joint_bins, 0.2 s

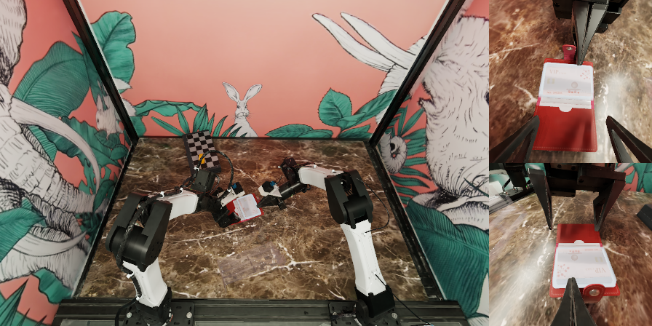R joints 21 140 99 -49 -63 -90, 367 -7 23, -30 84 -46, 94 34 1, 0. L joints -18 102 53 -12 31 37, 337 99 40, 22 -62 -75, -91 -41 8, 92. Camera -124 67 878, 64 -1 -77, 0 -100 2

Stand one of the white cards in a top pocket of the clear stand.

128 129 128 129 128 128 0 129 133 117 153 134 122 255
